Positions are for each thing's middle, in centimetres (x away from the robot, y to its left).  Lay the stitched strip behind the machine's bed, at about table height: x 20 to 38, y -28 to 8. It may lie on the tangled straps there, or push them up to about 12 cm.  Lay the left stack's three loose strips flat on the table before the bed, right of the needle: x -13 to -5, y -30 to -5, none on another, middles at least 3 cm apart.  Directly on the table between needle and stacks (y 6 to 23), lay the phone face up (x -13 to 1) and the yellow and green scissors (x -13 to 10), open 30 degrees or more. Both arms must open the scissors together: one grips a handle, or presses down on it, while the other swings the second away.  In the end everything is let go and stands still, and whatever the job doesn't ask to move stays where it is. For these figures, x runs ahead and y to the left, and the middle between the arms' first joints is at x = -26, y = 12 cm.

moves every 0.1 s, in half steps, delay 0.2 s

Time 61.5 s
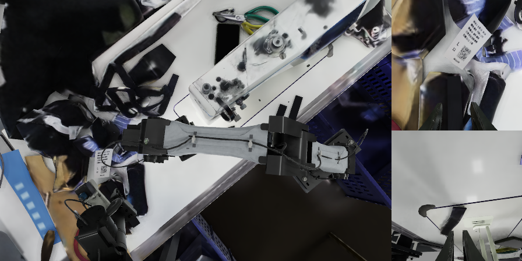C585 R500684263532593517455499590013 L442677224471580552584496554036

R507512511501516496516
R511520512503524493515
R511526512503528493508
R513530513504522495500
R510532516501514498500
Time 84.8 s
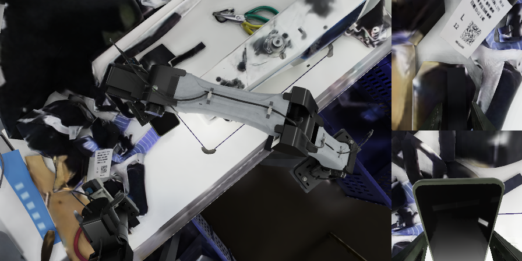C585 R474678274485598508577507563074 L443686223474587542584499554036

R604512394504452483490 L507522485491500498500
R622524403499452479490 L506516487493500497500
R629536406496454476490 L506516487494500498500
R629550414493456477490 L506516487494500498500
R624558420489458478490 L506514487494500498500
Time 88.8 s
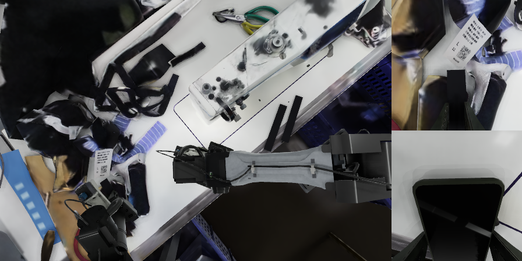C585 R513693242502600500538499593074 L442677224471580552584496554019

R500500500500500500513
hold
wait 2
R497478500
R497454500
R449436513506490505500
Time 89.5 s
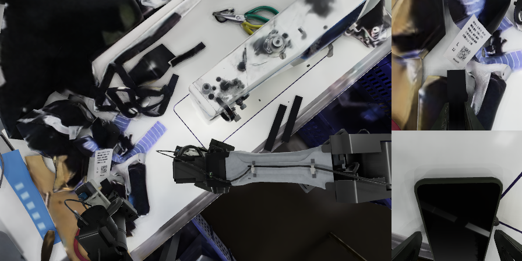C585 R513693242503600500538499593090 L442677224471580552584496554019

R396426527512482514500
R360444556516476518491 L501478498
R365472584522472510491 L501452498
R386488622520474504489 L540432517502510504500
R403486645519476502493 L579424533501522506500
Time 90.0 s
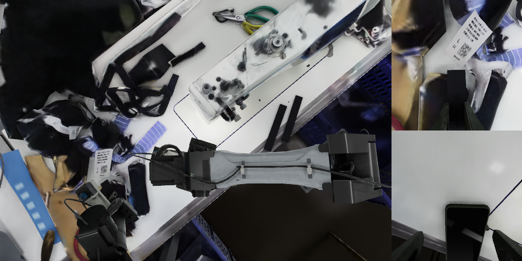C585 R494682245496600505530497595082 L443675223472583549584497554019

R429482664513480503491 L619456540497530507500
R450480670512482502494 L629482540495530509500
R482484673507486498491 L636508535491530511500
R500488672503490497494 L635522530490528512500
R529492668500492497492 L635522530493528512500
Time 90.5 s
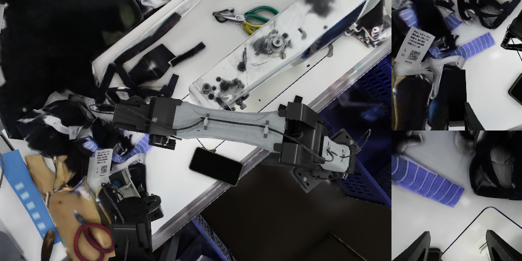C585 R479680280494599511524491597065 L473666232485583553597501526019

R546496660497494497494 L635520530496528512500
R569498651494494495491 L636520532498528512500
R578500642493492497493 L639520535500528513500
R591504632493490497491 L641520542502528510500
R598506628494490498494 L640520549504530508500
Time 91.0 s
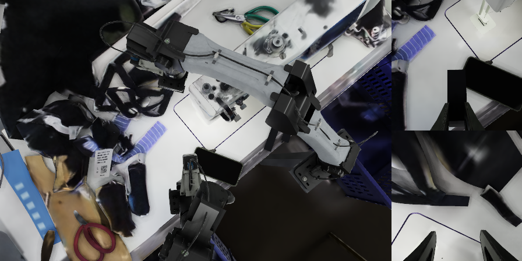C585 R490679311497600510527492596052 L502669237494585552600507501019

R605508621494488498500 L635522562505530504500
R610510615494486498500 L632524573503532503500
R617512610496484499500 L621530589501534498500
R620514607496484499500 L617534600498536493500
R619514598497482497500 L596558595498534490500
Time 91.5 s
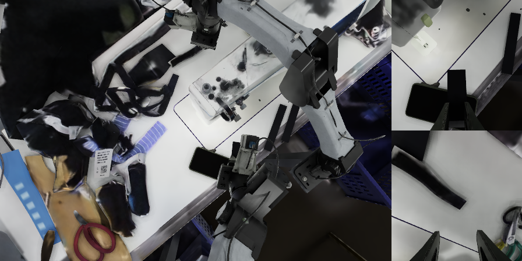C585 R513679338498600507527493596047 L532672252505584555598507480019

R614516594498482499500 L579580587496532489500
R587512573499484502500 L538596551494520495500
R565508553499484502500 L512598523493512499500
R533504526499486502500 L500578503495508503500
R512502510499488502500 L495568496495504503500
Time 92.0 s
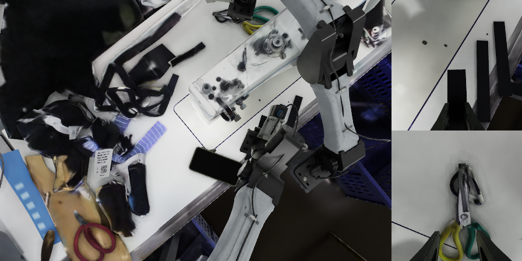C585 R535682357499600508523493597047 L548683268520582553594499465019

R500502500497492503500 L489558491493502505500
R500502500496494502500 L484556487492502507500
L483552486492502507517
L483550486492500507517
L481550485491500508511
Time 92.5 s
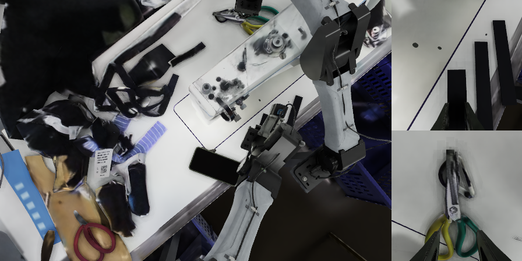C585 R536682358498600508519493598047 L550685269522581554593499463025

L481550485491500508500
L483542489492500507500
L489526494
L496508499
hold
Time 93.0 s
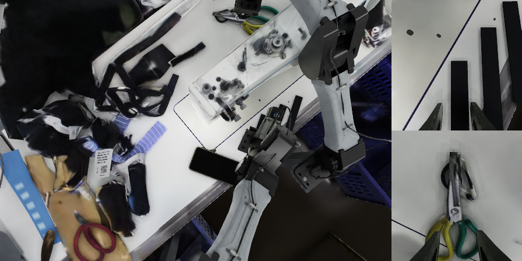C585 R536682357498600507518494598047 L547692267520584550593500463035

hold
hold
R498520499500504500500
R494542498500508500500
R498556493498508499500
R503554490496506499500
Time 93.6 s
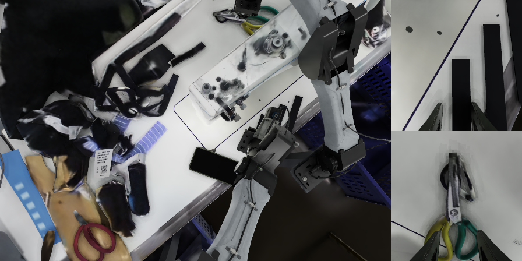C585 R535684358497600508518493598047 L547692267520584551593500463035

R505540491
R505532491
R505522491
R505512491
R504506495
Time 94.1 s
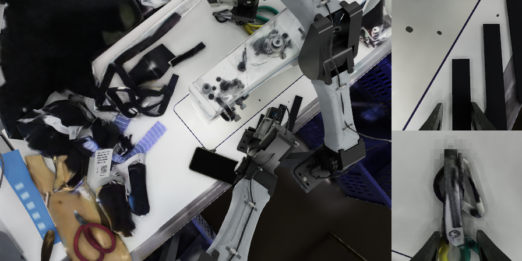C585 R536693358497600506519494598047 L547692267520584551593500463035

R504504495
R504504495
R504502495
R504500495
R504500495
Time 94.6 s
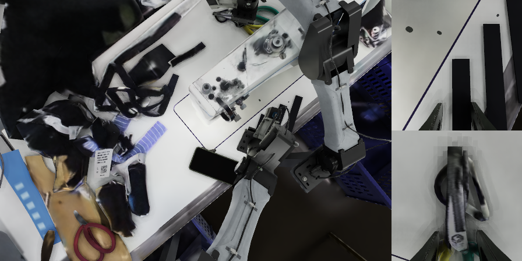C585 R536694357497600506520495598047 L547692267520584551593500463035

R503500497
R503500497
hold
hold
R501500498501500498464
R501500498501500498464
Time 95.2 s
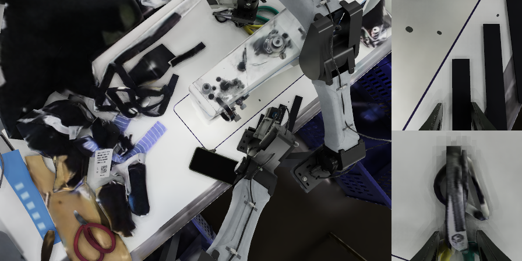C585 R536694357497600506521495598047 L547692267520584551593500463035

R505500504503500497481
R505500504503500497481
R505500504503500497481
R505494504
R505488504
R503474503
R502460504
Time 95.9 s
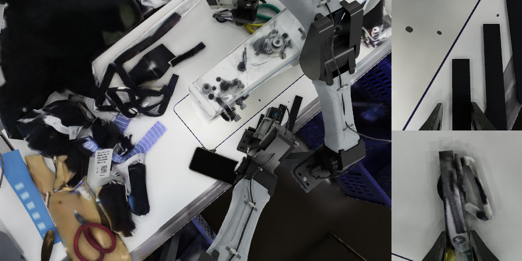C585 R536693357497600505521495598031 L547692267520584551593500463035

R499440507
R498426509
R498440509
R497464510
R497478507
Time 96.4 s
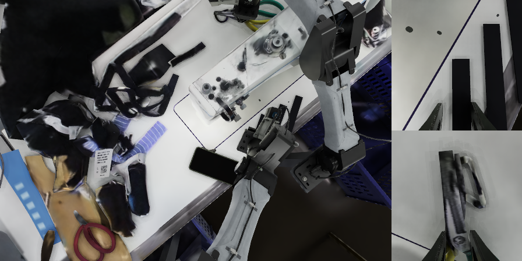C585 R536686356498600505520495598031 L547692267520584551593500463035

R497480507
R497480507
R497480507
R497482507
R497488507
R495492506
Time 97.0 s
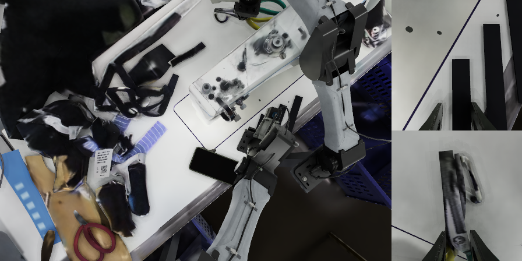C585 R536685357498600506520495598031 L547692267520584551593500463035

R495496503
R495498503
hold
hold
hold
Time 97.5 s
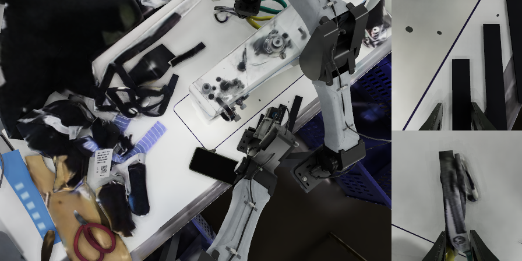C585 R536683357498600507521493597031 L547692267520584551593500463035

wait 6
R485484493500500503490 L500478500
R470466489503500505490 L500458500
R426456474513502516490 L491422482
R381454456520504524490 L487384469502502494500
R356448430520510529490 L466382431504502485494
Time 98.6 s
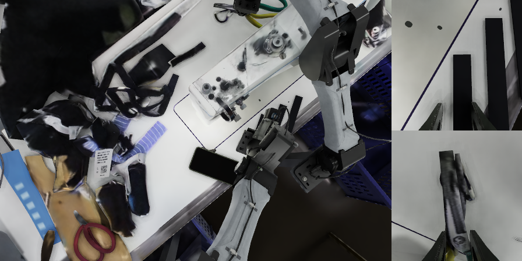C585 R530682357495599511521490597031 L545689264518586547593501463035

R348434418519516533490 L443408395501502483494
R356430414512524536490 L417448377492500481490
R365436412505530535490 L403472381488496477493
R373442405496538533490 L387478398486490473490
R377444401489542532490 L381476409487488469493
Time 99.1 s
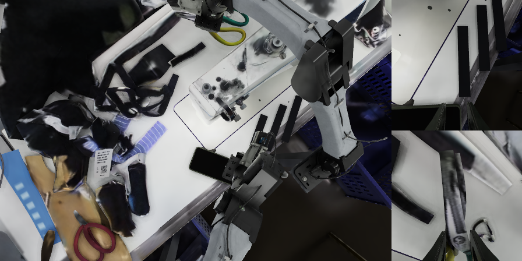C585 R498676342478595523530484594031 L528676242525586544593491464022

R381440396486546533490 L376476418488486467490
R381442396484548533490 L378482419488486467493
R396466383477550525490 L380488419487486469493
R405488372472552521490 L386490418488486470500
R428510360469552513490 L398490423493488474492
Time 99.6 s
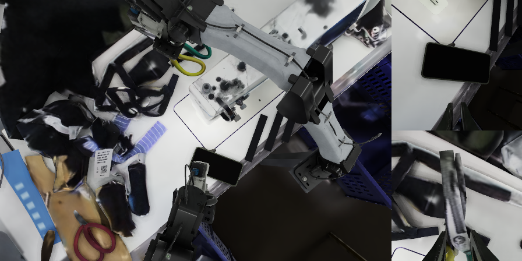C585 R474666321466591522549497587031 L500673226533584542594472482008

R446518354471554507490 L408488426496488476495
R476522352473554499490 L418490429501488480500
R500530351475554493490 L424490431504486485500
R531538353477552484490 L435490434506484489500
R553528355482550481490 L438492437508484493500
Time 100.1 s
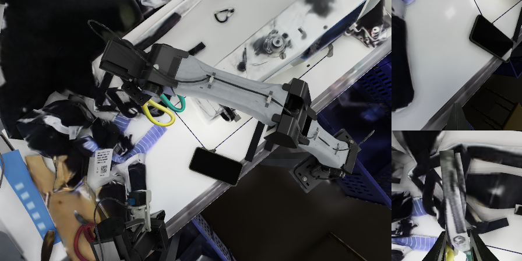C585 R462670289469594514569512571031 L475673210535583543591458507000

R565506362488546483490 L444494439510482498500
R570488366493544487490 L448494440510482500500
R577488369494544485490 L457494445512484502500
R580498372497544482490 L461494450512486504500
R580516382498540480490 L475496464512492504500
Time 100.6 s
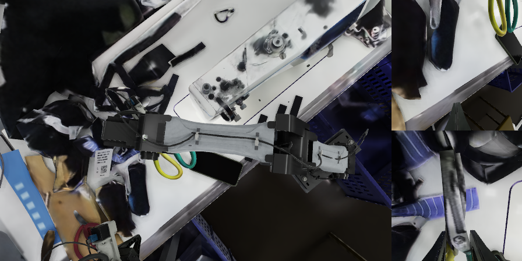C585 R476681254493599509586501551031 L459673194525582552584455530000

R577530392498538480490 L485494477511498506500
R559534427500532487490 L498494490507504503500
R539536455499526494490 L505496497507506501500
R524532480500518497490 L507496501506506499500
R515528494500512500490 L509496502504504498500
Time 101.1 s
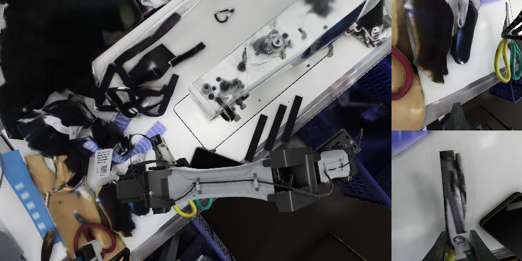C585 R488690236507599509592490537031 L455672190519581556584457532000

R513518497500506500490 L509496502
R515512497 L509496502
R514506498 L507496503
R513504497 L506498502
R513502497 L504498501
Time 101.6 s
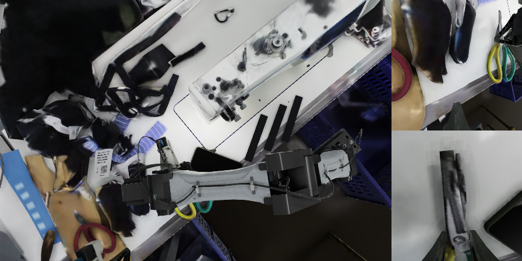C585 R488693236507599508594491534031 L455672190521580557585456531000

R511500499
R510500500
R508500499
R506500499
hold
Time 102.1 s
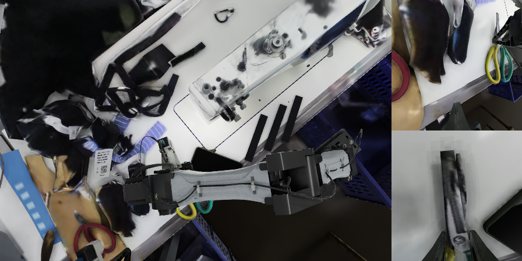C585 R489693235507599508594491532031 L456672190521579557584456530000

hold
hold
hold
R500500500500500500514 L507504508
R500500500500500500510 L515508517498502499500
R497478500500500500506 L530512529498502499500
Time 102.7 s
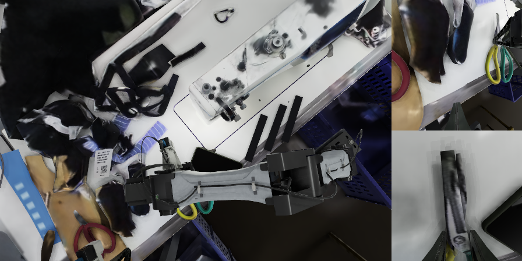C585 R490693235507599508594491532032 L457672190521579557585456530000

R494456501 L537516537496500499500
R515438484486498504500 L544518538493494497500
R529426467471496510500 L545520536489488494500
R562434442454492509489 L545522534488484493500
R577452426442490508489 L545524534488480493500
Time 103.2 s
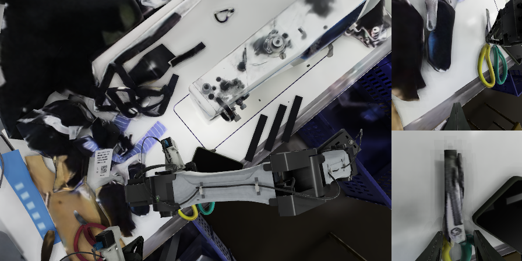C585 R495689234511599505594488533039 L467674198526578556589458518000

R572472430445490504495 L546524532487478494500
R559482437453490501500 L546522532488476496500
R528484456468492502500 L546522532491472498500
R508482471479496504500 L546524532491470498500
R495482481485498506500 L547524530492468501500
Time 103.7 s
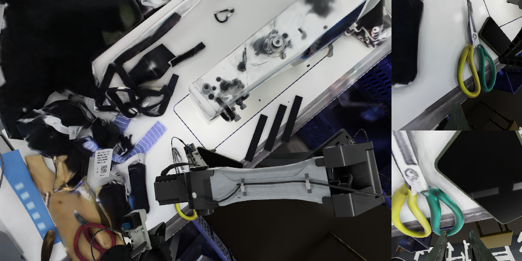C585 R510684224510598480592499539029 L481677206529578555588456516000

R492484488489498507500 L547524530493466502500
R490484490492498507500 L531518525496468502500
R489484491492498507500 L515514523497468503500
R491486492493500505500 L498508519499472504500
R491490495496500505500 L489504514502478504500
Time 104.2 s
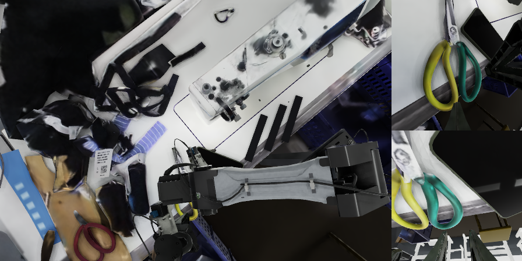C585 R510683222509597476592501540029 L495681210527580554586455523000

R493492499 L486498514505484504500
R494496501 L489496514505488504500
R494496501 L491496511505492504500
R496498502 L491496511505492504500
R496498502 L492498509502494504500
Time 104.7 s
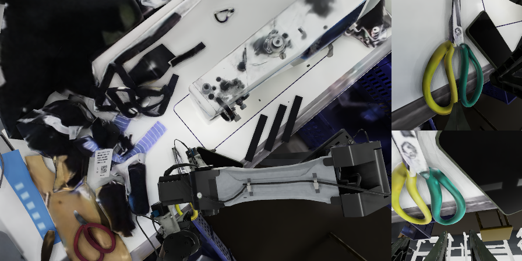C585 R509682222508596474592503540029 L494681211523580555585456529000

R496498502 L493500505
R496498502 L497498503
R496498502 L500496503
R497498500 L502496504
L503496503
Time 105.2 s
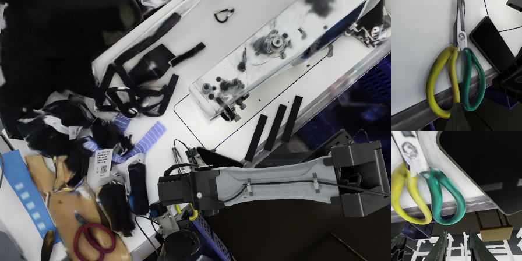C585 R509682222508596474592503540029 L493682212520580556585457531000

L503496503
L502494504
L502494504
L502494504
L502496504
L501492506501508498500
L501490508501518498500
L501490508503524500500
L503492505501528498500
R507518495500506500500 L506516502501522498500
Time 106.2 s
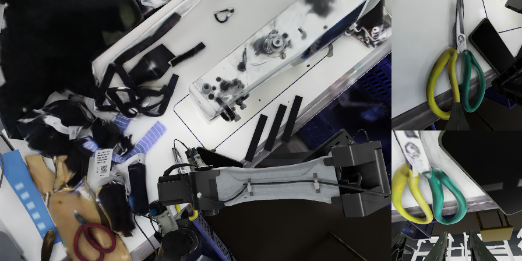C585 R509682222507596474592504540029 L492681213522580555586457528000

R513538490500514500500 L507536501501518498500
R526554493499514494500 L506552492497512500500
R535564495501510486500 L499572476490508502500
R530558498501504486500 L497564475492506501500
R527556499503502487500 L496556473492504501500
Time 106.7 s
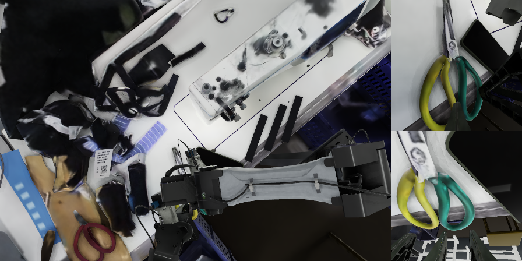C585 R507686221500596473593510535029 L494685216527578557587456519000

R531554499503500484500 L496542473492504501500
R534550499501500483500 L496530476492504501500
R534546499501500483500 L496522479494504501500
R534544499501500483500 L497520482494502501500
R533542501503500484500 L496520479494502501500
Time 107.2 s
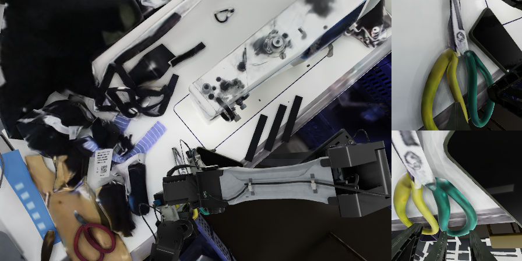C585 R506688221498596473593511534029 L494689216527578556588456519000

R531542499503500484500 L496520479494502501500
R526534500501500486500 L497516485
R514520498502500491500 L498508493
R507506498 L500502497
R504502498
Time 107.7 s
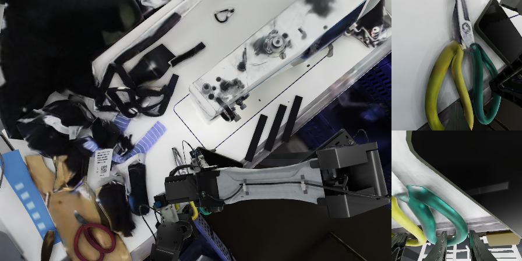C585 R510693221505596474594505535029 L493691213528580554588456519000

hold
hold
hold
R502500501500500500479
R502500501500500500479
R502500501500500500491
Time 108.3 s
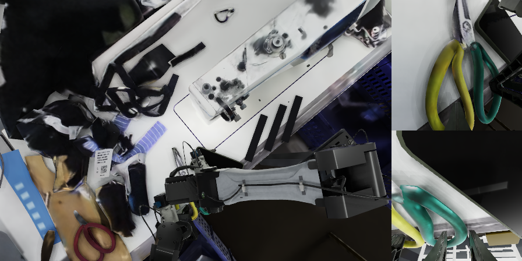C585 R510693220505596474594504535017 L493691213528580554588456519000

R502500501500500500491
R502500501500500500491
L494500498
L488500498
L477500500
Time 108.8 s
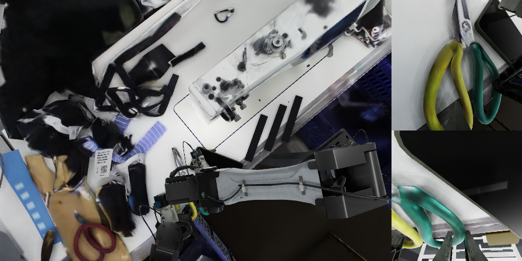C585 R510693220505596474594504535017 L493691213528580554588457519000

L472498503
L463498504
L458498505
L456498510499508502500
L456498516499510502500
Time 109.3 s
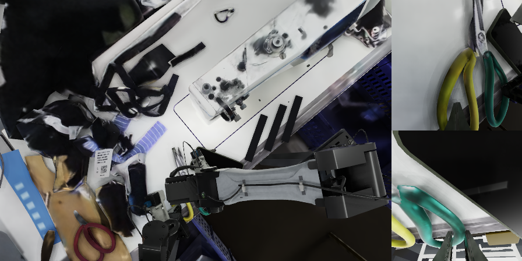C585 R511693220505596473594504535017 L485691214526579555587456522000

L461498523499510502500
L466498526500508503500
L477494525502508501500
L481492523503506503500
L486492517
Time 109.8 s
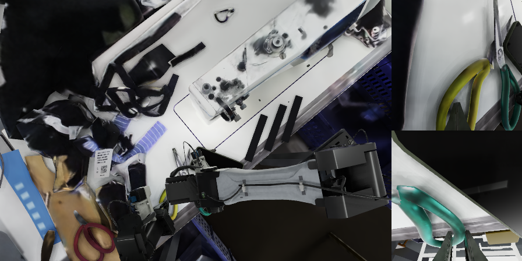C585 R511693220506596473594504534017 L478692217529580553587455521000

L490494515
R497500503502500501514 L497492510
R497500503502500501510 L501492506
R499482502502500501506 L499470507
R493458497 L498450506
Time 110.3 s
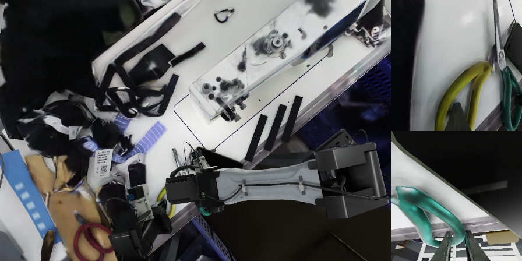C585 R512694221507596474594503535028 L477692217529580553587455519000

R490416500 L492406514506500502514
R482378501495502509500 L484368523513502500511
R478354508493500518514 L468356510517502501526
R486354517494500521514 L458364492519504502518
R492384522493500518507 L463394485516504505509
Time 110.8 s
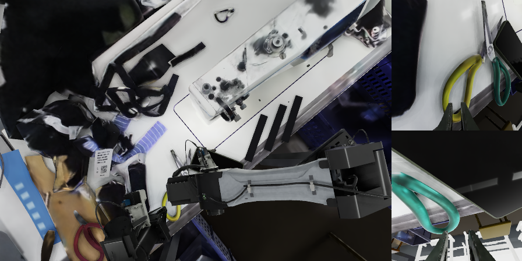C585 R516682222513596476594496534033 L475678213530582548586455524020

R489410517493498518500 L471416492517508508500
R485440506495496516500 L483444502515508507500
R483458499494496513500 L492460509513508506500
R480466496494498513500 L498470512510506503500
R480468496496498512500 L498472512509504502500
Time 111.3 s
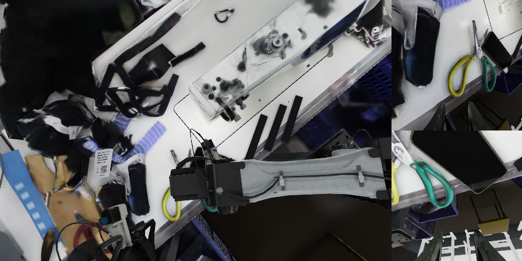C585 R518669226510596475594499534040 L470667208528582550587456522029

R480468496496498512500 L497472513509502502500
R480468496496498512500 L497472513509502502500
R485474496497498510500 L500478510507500501500
R493482497497500507500 L501488506
R497490497 L500494503
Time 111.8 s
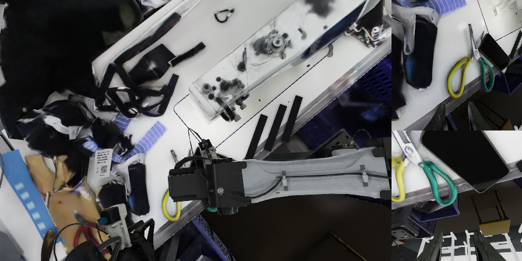C585 R516667226507597475594502535040 L469664209528580553588456519029

R498496499
hold
hold
hold
hold
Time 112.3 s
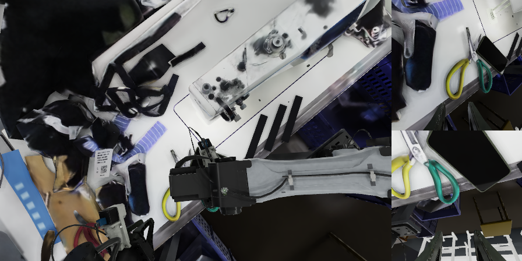C585 R516665226505597474594504535040 L469663210528580554588456519029

hold
hold
hold
hold
hold
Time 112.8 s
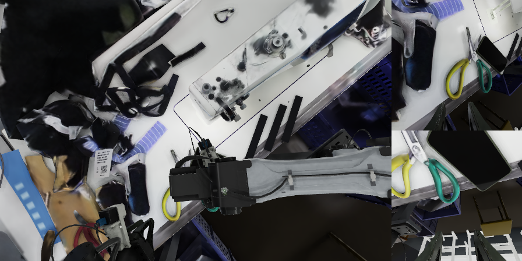C585 R516665225505596474594504535040 L469663210528580554588456519029

hold
hold
hold
hold
hold
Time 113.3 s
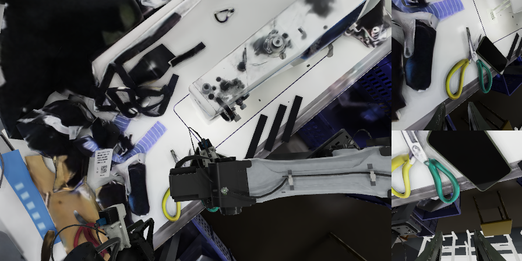C585 R516665225505596474594504535040 L469663210528580554588456519029

done
